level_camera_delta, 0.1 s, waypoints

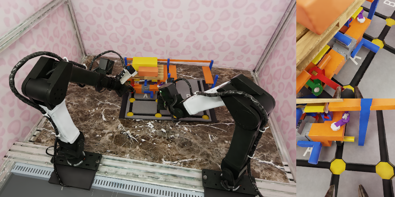R 88 674 608, -13 61 78, 99 13 7, 29. L -84 651 665, 66 64 39, 51 0 -86, 17. Camera 746, 0 74 67, 100 0 0

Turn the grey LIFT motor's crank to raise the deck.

R467482496516514516502 L499501500501499501495
